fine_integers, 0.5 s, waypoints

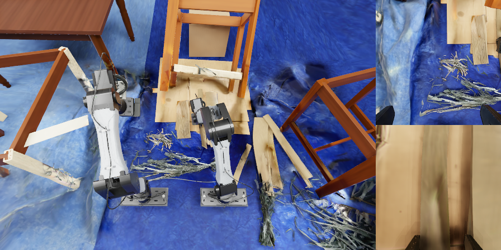R 460 -98 27, 51 -14 -85, 2 -98 18, 48. L 276 228 398, 47 1 -88, 1 -100 0, 92. Camera -180 -21 1079, 49 1 -87, 1 -100 0
45976,-9755,2721,28652,1057,7848,4816,27574,22753,39829,-30420,-181,-7561,9220

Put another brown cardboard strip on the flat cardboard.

41864,-18718,8131,27535,1638,7261,3942,27581,22751,39854,-30416,-184,-7578,9220
